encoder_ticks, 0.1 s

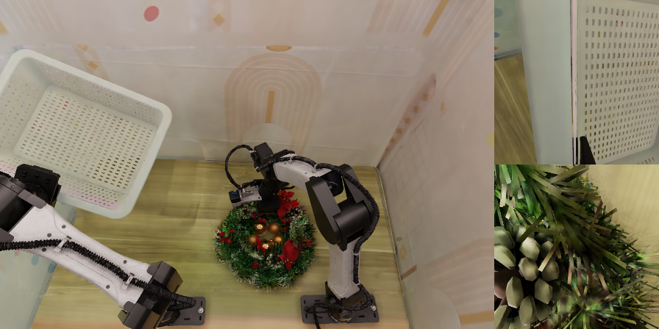R joints 27 112 73 -47 -16 -74, 298 -24 26, -9 27 -96, 98 20 -3, 59. L joints 64 71 101 -82 33 -19, 191 412 381, 71 22 -67, 69 -39 61, 2. Camera -122 9 909, 55 0 -83, -1 -100 -1
2355,3327,2874,1508,1861,1209,59,2778,2856,3192,1112,2423,1829,2

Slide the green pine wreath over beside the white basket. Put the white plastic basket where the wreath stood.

2355,3327,2875,1508,1862,1209,42,2801,2873,3273,1085,2497,1827,0
